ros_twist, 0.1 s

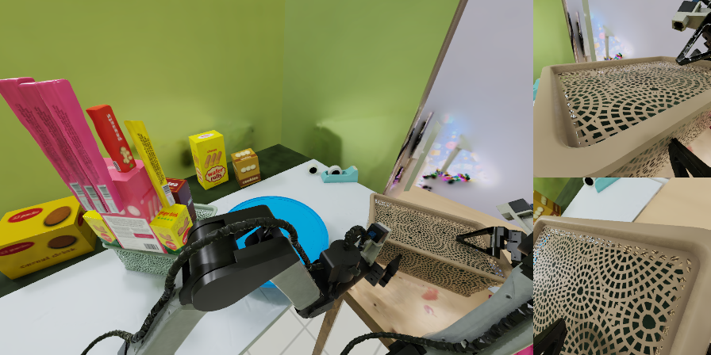R 226 -495 146, 70 40 -60, 4 -85 -53, 93. L 243 -289 125, 54 -84 -1, -84 -53 -4, 83. Camera -84 -4 554, 83 1 -55, 0 -100 -1

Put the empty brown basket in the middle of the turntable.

right_twist: {linear: {x: 0.016, y: 0.028, z: 0.047}, angular: {x: -0.21, y: -0.05, z: 0.06}}
right_gripper: {position: 0.093}
left_twist: {linear: {x: 0.011, y: 0.073, z: 0.067}, angular: {x: 0.03, y: 0.04, z: 0.13}}
left_gripper: {position: 0.081}
